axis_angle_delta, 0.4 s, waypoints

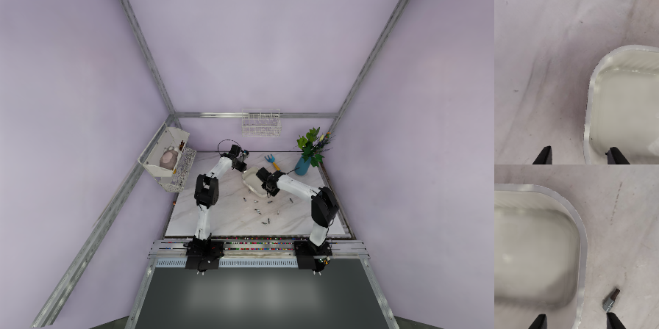R 322 -88 108, 33 -12 -93, -65 -75 -13, 42. L 499 95 118, 37 -38 -85, -63 -77 6, 42. Camera -127 70 919, 63 0 -77, 0 -100 0

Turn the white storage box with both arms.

right position: -0.7 0.4 -0.1; rotation: 0.34 0.84 -0.42 9.1; gripper: 4.2
left position: -0.8 -0.5 -1.3; rotation: -0.01 0.67 -0.74 9.5; gripper: 4.2
